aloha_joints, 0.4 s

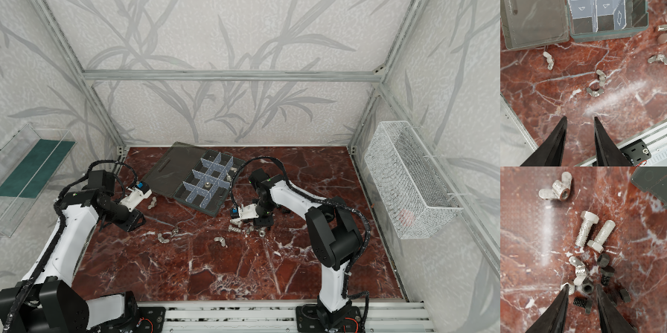R joints 30 109 78 -52 -14 -68, 303 -83 48, -3 27 -96, 99 15 1, 35. L joints 9 72 62 -62 14 38, 266 307 151, 31 -19 -93, -50 -86 0, 34. Camera -118 -62 888, 64 0 -77, 0 -100 0
[0.161, 1.264, 1.083, -1.088, 0.244, 0.661, 0.37, 0.522, 1.904, 1.354, -0.907, -0.243, -1.184, 0.38]

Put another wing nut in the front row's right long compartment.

[0.161, 1.264, 1.083, -1.088, 0.244, 0.661, 0.37, 0.526, 1.905, 1.348, -0.909, -0.256, -1.185, 0.38]
